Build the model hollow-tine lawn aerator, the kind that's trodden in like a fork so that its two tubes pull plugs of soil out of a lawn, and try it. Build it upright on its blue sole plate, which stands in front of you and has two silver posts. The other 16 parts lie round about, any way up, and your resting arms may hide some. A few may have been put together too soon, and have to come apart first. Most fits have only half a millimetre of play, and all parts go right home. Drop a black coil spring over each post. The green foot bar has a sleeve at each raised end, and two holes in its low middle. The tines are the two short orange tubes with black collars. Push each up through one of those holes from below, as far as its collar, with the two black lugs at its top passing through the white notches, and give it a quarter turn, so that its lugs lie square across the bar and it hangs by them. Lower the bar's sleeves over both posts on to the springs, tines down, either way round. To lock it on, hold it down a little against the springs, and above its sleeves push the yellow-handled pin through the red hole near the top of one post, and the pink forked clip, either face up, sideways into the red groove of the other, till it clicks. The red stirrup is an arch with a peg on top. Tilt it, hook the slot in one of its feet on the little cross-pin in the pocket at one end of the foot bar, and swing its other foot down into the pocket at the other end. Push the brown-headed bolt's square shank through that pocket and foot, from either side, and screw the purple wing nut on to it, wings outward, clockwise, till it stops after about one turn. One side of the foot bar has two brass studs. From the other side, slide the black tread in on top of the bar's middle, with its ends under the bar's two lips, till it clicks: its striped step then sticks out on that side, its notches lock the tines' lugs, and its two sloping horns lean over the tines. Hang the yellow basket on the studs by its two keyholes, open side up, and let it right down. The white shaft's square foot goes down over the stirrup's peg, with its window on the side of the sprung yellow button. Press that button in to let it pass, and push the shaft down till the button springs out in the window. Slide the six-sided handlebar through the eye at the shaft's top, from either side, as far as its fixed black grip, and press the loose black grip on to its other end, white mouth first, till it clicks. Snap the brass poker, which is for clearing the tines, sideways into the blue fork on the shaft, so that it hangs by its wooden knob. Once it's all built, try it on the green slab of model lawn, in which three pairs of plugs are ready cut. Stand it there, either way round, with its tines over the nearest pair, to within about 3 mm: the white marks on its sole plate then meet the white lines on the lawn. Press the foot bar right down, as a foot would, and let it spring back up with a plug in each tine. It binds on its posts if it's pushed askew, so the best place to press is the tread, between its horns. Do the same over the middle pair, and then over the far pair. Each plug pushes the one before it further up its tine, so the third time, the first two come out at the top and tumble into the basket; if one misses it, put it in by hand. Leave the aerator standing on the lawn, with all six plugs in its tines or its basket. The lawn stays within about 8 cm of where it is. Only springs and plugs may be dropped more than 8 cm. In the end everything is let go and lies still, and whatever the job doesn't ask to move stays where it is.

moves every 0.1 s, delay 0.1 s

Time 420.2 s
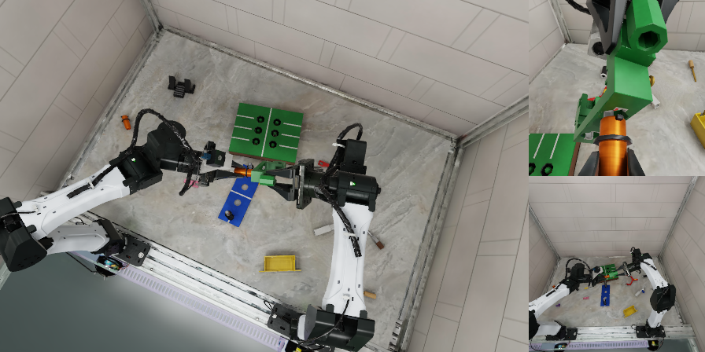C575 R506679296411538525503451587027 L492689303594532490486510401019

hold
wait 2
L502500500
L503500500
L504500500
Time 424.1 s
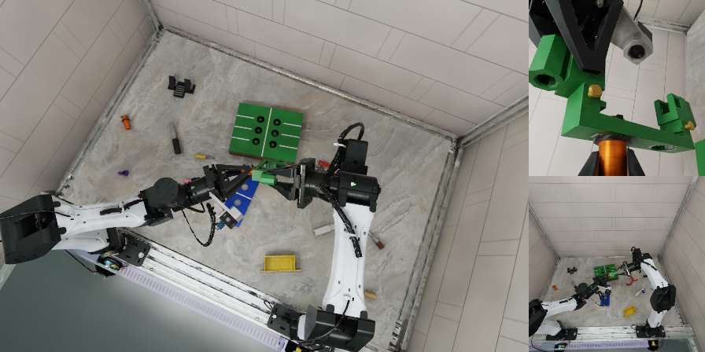C575 R506679297411538526503449586027 L496687303594490534514598489019

L498496497517497496490
L499501497512498498490
L499501497508499499490
L499501497506500500490
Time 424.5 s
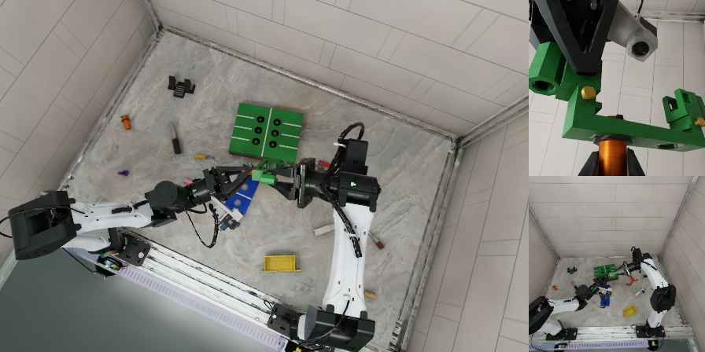C575 R506679297411538526503449586027 L496687304592483535517598503019

L499501497504500500490
L499501497503501500490
L499502497
L499502497
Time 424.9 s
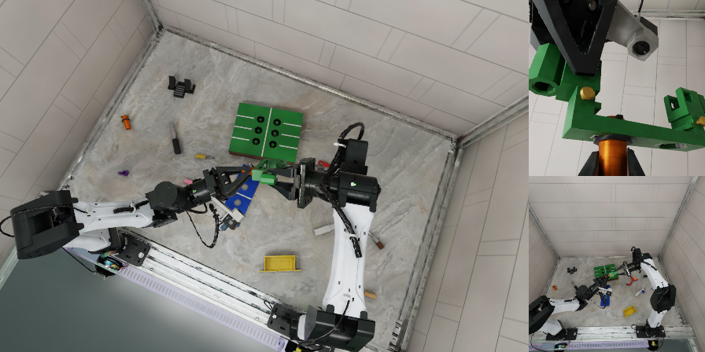C575 R506678297411538526503449586027 L496687304592482535518598505019

L499502497
L499502497
L499502497
L499502497
L499502497
L499502497
L499502497
L499502497502501501514
L499502497502501501514
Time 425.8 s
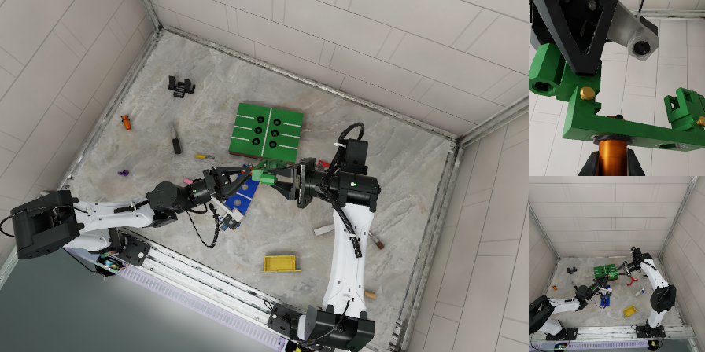C575 R506678297411538526503449586027 L496687304592482535518598505019

L499502497502501501513
R507502503 L499503498
R507502504 L499503499
R506502504 L499503499
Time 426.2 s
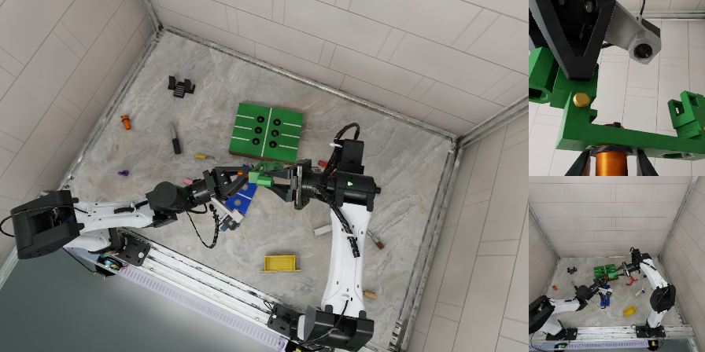C575 R504678296410538523502451587027 L496687303592481534518598507032

R506502504 L498503499
R506502504 L498503500
R505502503 L499503500
R503502503 L499502501
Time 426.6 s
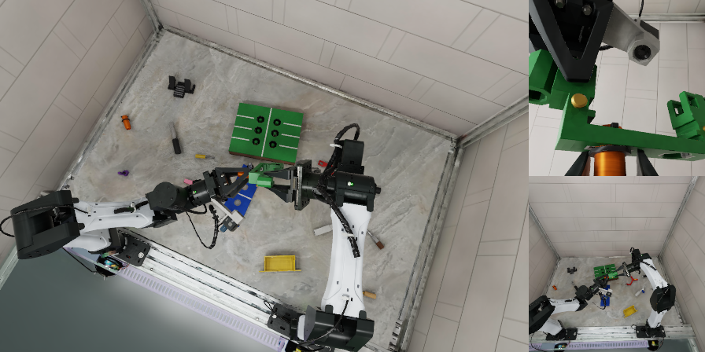C575 R504678295410538523502452588027 L496687302593481533517598507032

R503502503 L498501502
R503502503 L498501502
R503502503 L499501502
R503502503 L499501502
R502502502 L499501502
R501502501
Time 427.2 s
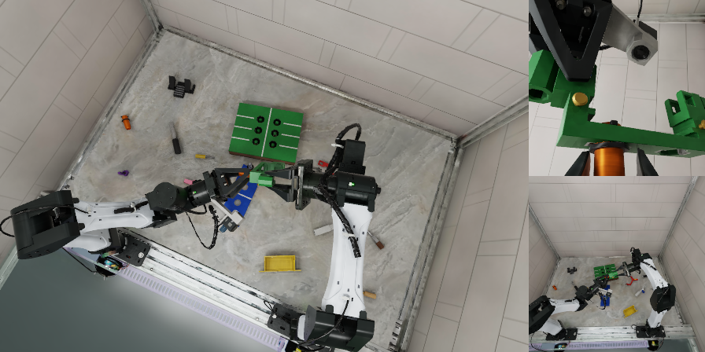C575 R505678296411538524503451587027 L496687302593482533517598507032

hold
hold
hold
hold
hold
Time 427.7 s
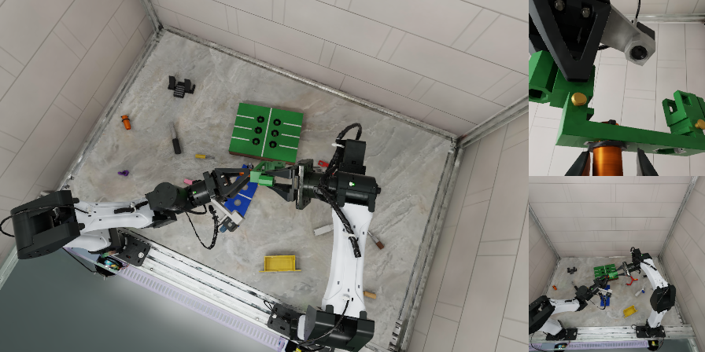C575 R505678296411538524503451587027 L496688302593482533517598507032

hold
hold
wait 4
L490500498500499499500
L480501496
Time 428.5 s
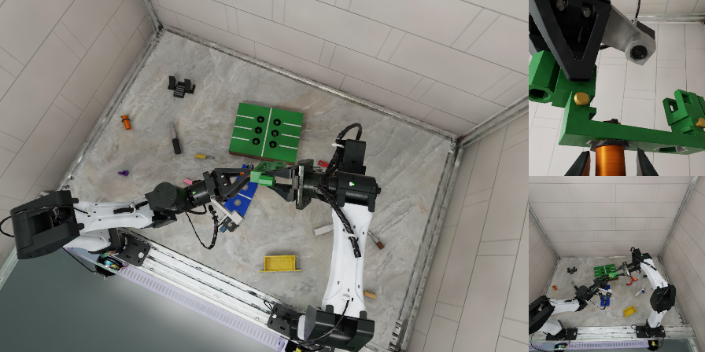C575 R505679296411538524503451587027 L496688302593482533517598507032

L470510497494498499500
L466516499488497499500
L471526522477492499500
L475532544469486498500
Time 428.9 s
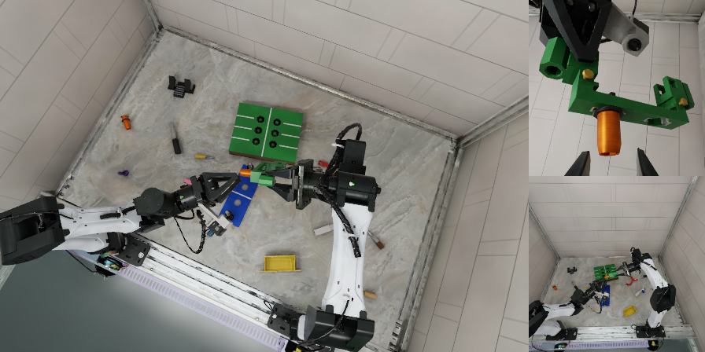C575 R505679296411538524503451587027 L487690300592484535517599501032

L474539564462480497500
L470547570459477497500
L465552569458475494500
L461553567458474492500
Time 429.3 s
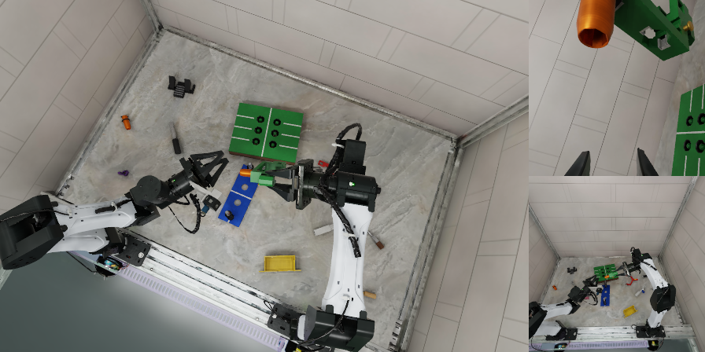C575 R505679296411538524503451587027 L477699319582496557524593473032

L455550562459472488505
L450546559461470486505
L446543554464468483500
L443543550467467482500
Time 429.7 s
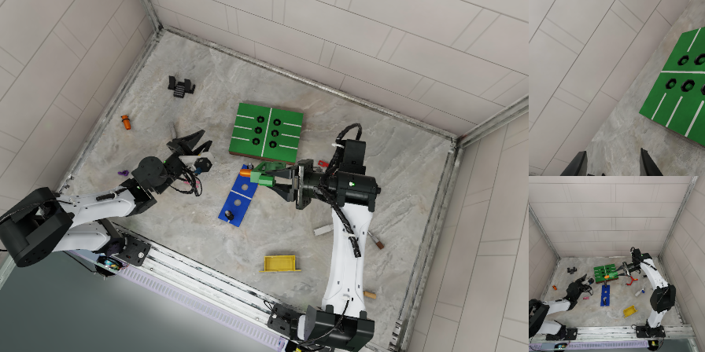C575 R505679296411538524503451587027 L462713338561515577545574450036

L442542543470467482500
L442540537473468482500
L443536530477468482500
L443534526480469482500
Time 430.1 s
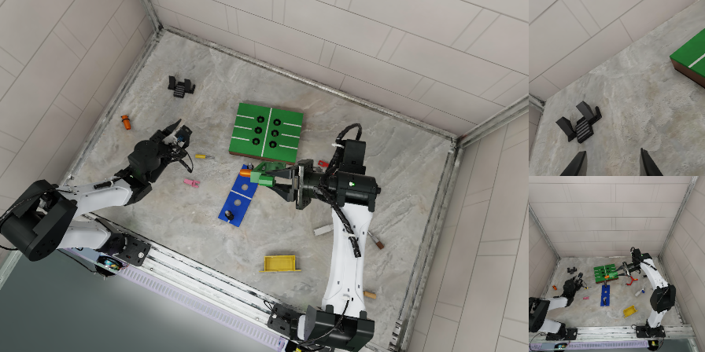C575 R505679296411538524503451587027 L442724351536531588573549453036

L446532520483471484505
L449528517485472485505
L455525513488474486500
L458522511489476487500
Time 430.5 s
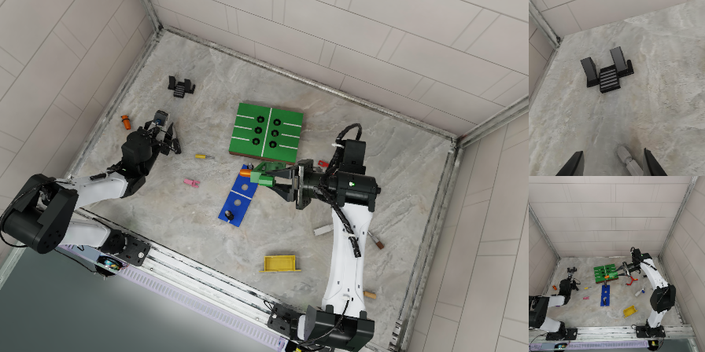C575 R505679296411538524503451587027 L425732357514542590591530471041

L458523507490476488500
L457523505490476488500
L456524503491475488500
L455524502491474488500
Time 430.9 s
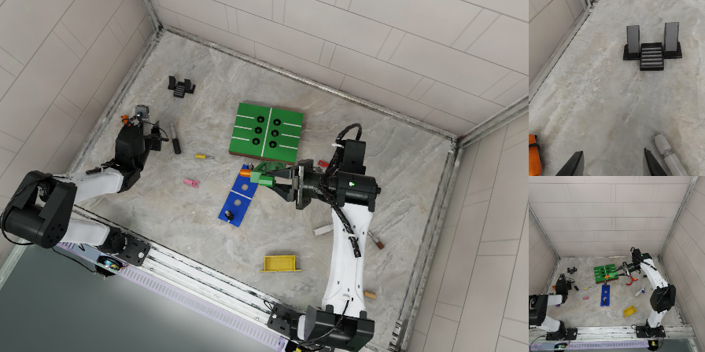C575 R505679296411538524503451587027 L412737359499549587599516493041

L456523500493475489500
L458520499494476490500
L462519497494478491500
L465517496495479492500
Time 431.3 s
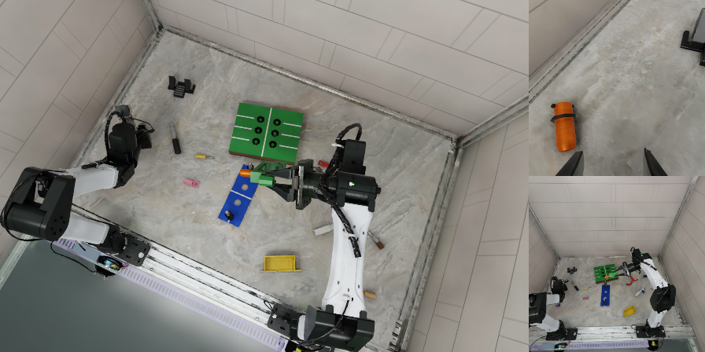C575 R505679296411538524503451587027 L398743358482556581598503519041

L471515497496483495500
L474514497496487497500
L482511499497491499500
L489507500497495500500
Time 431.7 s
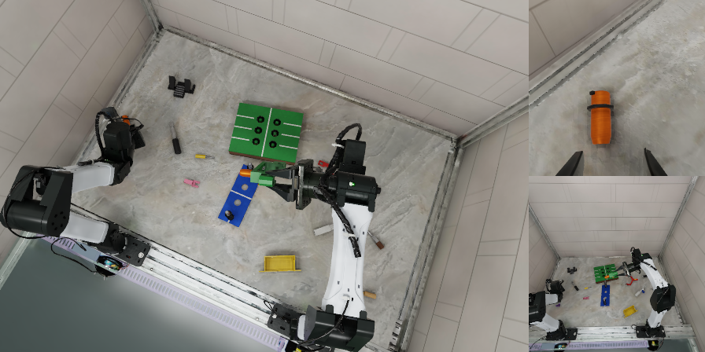C575 R505679296411538524503451587027 L391745357475559577595498532041

L494506501498497501500
L496505501498498501500
L496505501498498501500
L496505501498499502500
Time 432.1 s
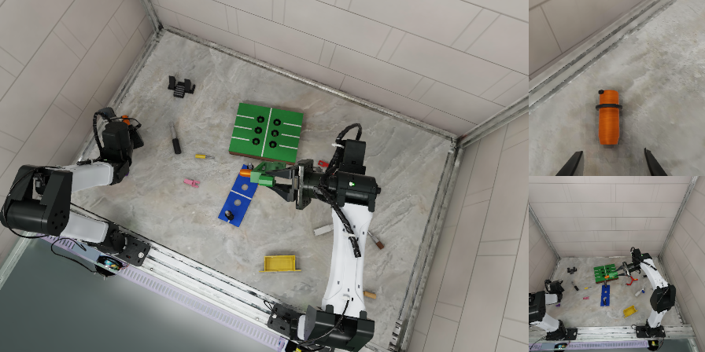C575 R505679296411538524503451587027 L390746357474559576594497535041

L496505501
L496503500
L498501500
hold
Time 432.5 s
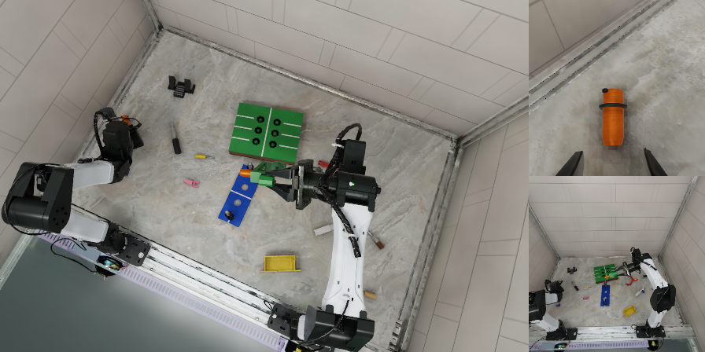C575 R505679296411538524503451587027 L389747357472560575593499536041

hold
hold
hold
L499504510501501500500
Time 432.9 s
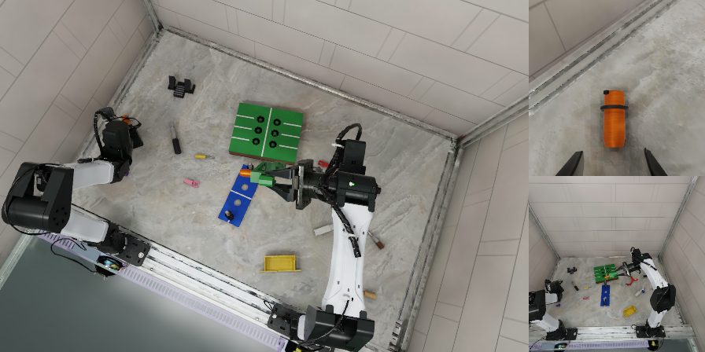C575 R505679296411538524503451587027 L389747357472560575593499536041

L498508519502501499500
L495512522
L495511522502501498500
L497507518503501498500
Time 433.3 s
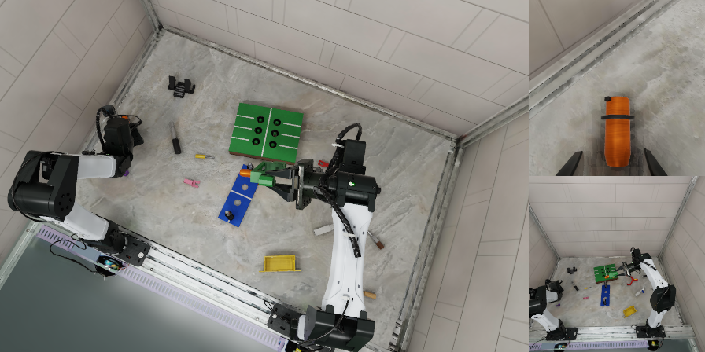C575 R505679296411538524503451587027 L387752361470562573593502537041

L499505516503501498500
L502502511503502498500
L502500507502502498500
L503501503
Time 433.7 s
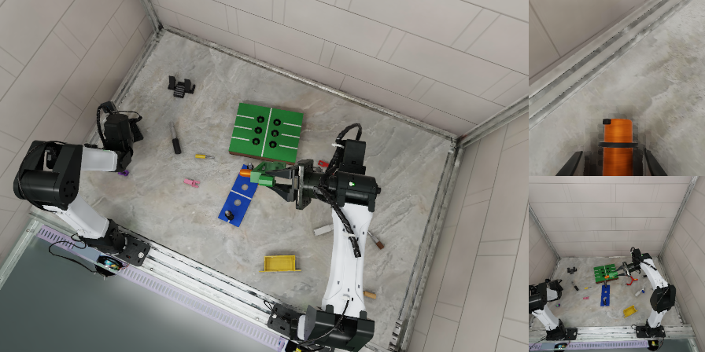C575 R505679296411538524503451587027 L385754365470561573593501537041

L503501502
L503501502
L503501501
L503501501
L502501500
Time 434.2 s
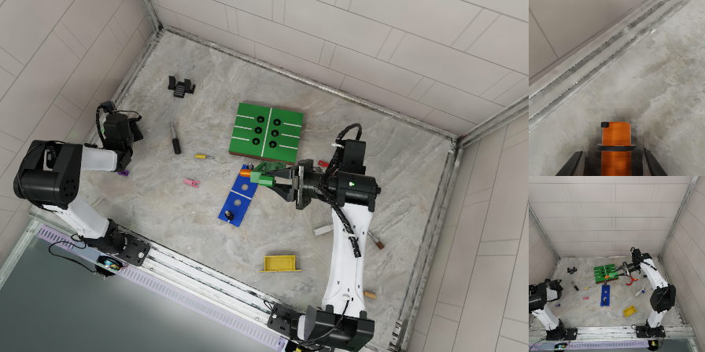C575 R505679296411538524503451587027 L386754365471561574593500536041

hold
hold
hold
L500501498
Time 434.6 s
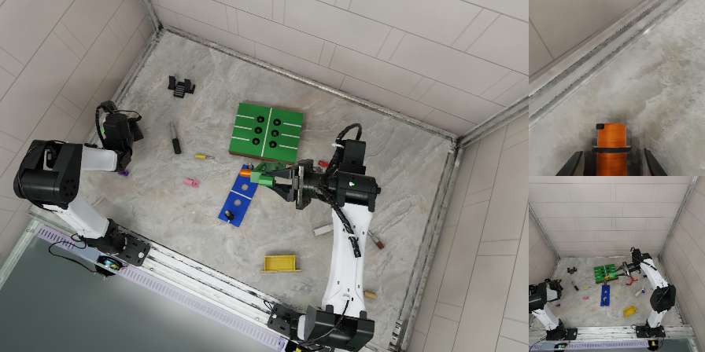C575 R505679296411538524503451587027 L386754366472561574593499535041

L500501498
hold
L500501498
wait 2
L500501498499500500460
L500501498499500500460
L500501498499500500480
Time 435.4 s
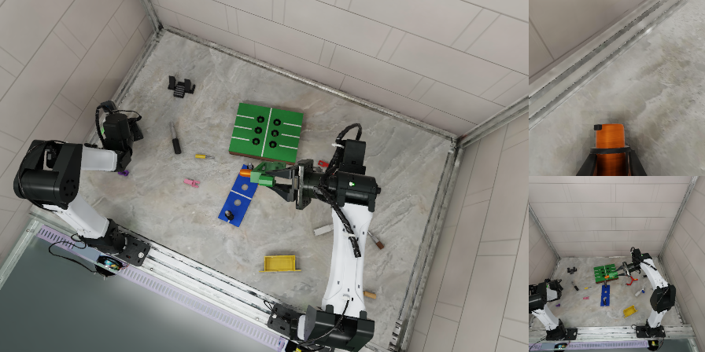C575 R505679296411538524503451587027 L386753366472561575593499536020

L500501499499500500481
L500501499499500500481
L500501499499500500481
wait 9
R500499510518495495490 L500498495496500501490
R501498519536491491490 L499496490493500501490
R500498526554487487490 L503483494495503502490
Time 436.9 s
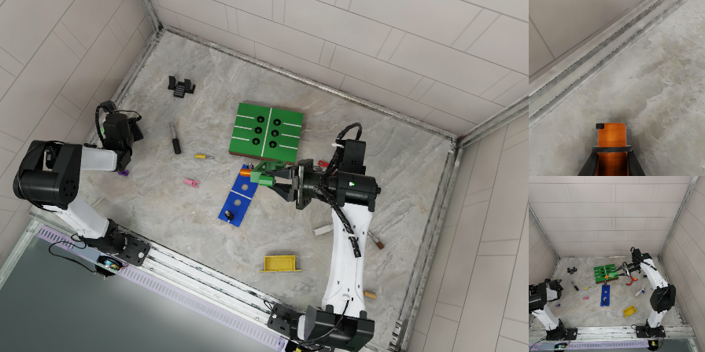C575 R505679297411538525500446584027 L386753365472562573593500536019

R499499529565485484490 L508471502499506502490
R496495528572483481490 L524456514506518505490
R494487526578482480490 L539444524512528508490
R493477522582482478490 L556438524517538512490
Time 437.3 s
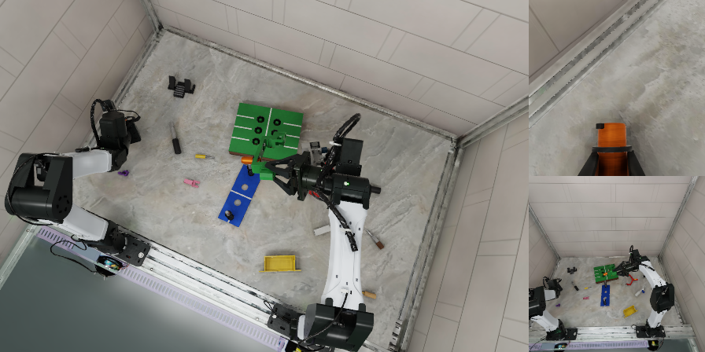C575 R505684304412536531482414548027 L388749362476566571596504529019

R492471519584482477490 L567435521519543514490
R491467516585483477490 L572432515523546517490
R490465514586484476490 L573428509526547518490
R490465510586485476490 L574424500530547519490
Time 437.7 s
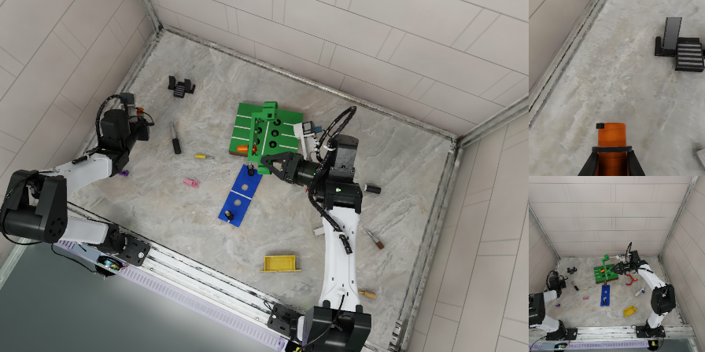C575 R503684309412529538461410480027 L406735365501557582598515489019

R490462507587486476490 L574423492533547520490
R489459503587487476490 L572422482537546520490
R489456499587488475490 L570421476540544520490
R488454494588489475490 L566421467543542519490
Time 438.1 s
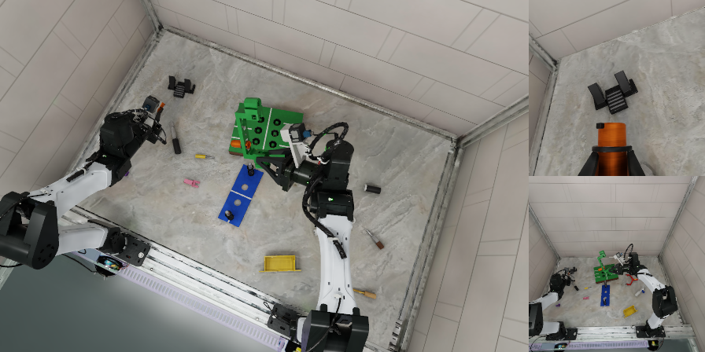C575 R501683310412520543453454424027 L427718360532540586580538452019

R488454490588491476490 L564419461546541518490
R487456485587492476490 L558420453549539516490
R487457481587494477490 L554421447552538515490
R488458478583496478490 L547424439554536513490
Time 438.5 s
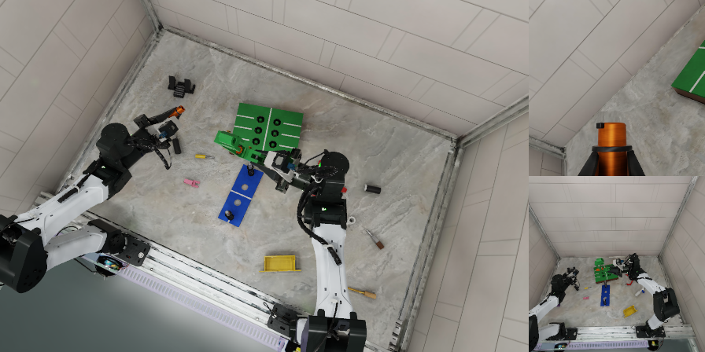C575 R497678308410508542461527412027 L445701348562520576547568444019

R489460475580498480490 L542425434556534511490
R490465476569499484490 L535428427559532509490
R492470477559500487490 L529430422561530506490
R494475482543501491490 L521435419561528503490
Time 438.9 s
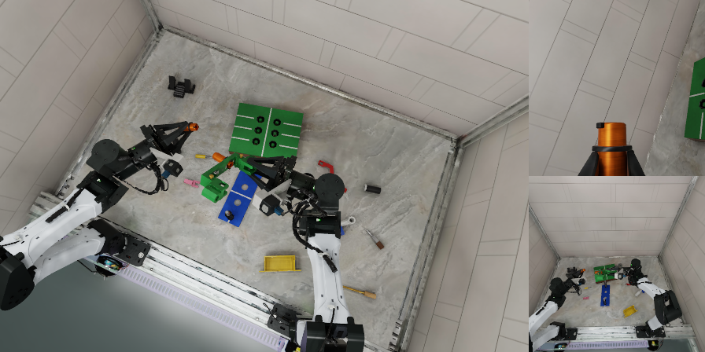C575 R494674301407498538477581446027 L458684329584500554520593469019

R496479486531502495490 L514439418561526500490
R498480491520503498490 L506447426555521496490
R499482495514503500490 L501454433549517494490
R500482497510504501490 L499464450537510493490
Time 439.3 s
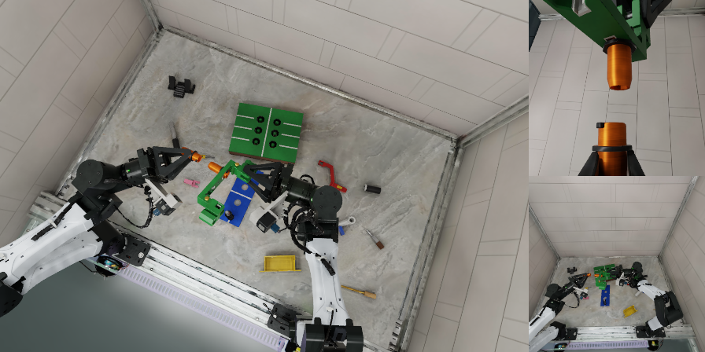C575 R492673298406495535483593468027 L464670307596483524514598512019

R500483498508504501490 L499470464528505492490
R500484499506504501490 L502477476519502493490
R500484499505504501490 L504481483513500493490
R501485500504504501490 L506483486509500493490
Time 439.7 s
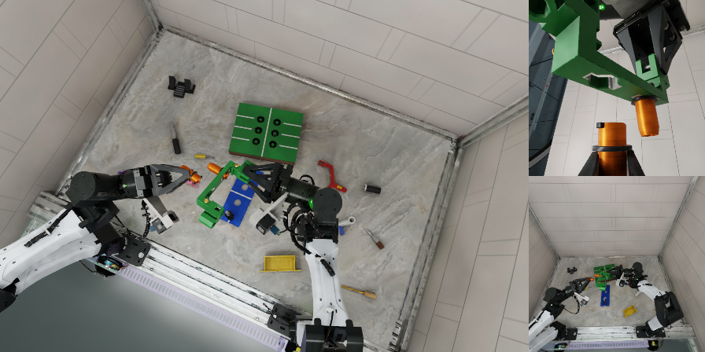C575 R492672297406494534484595472027 L465666295597478510518593532019

R501490502503503501490 L506483487507500493490
R501495504501503501490 L503484492506499493490
R501498504 L500483497506498493490
R501499503 L497482500506497493490
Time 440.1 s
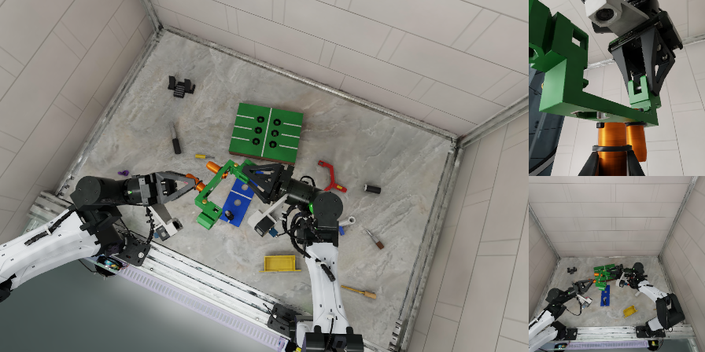C575 R492669297407492537483596476027 L468666291597478506519592533019

L497482500505498493490
L496482499505498493490
L496482499505499493490
L497482498505499493490
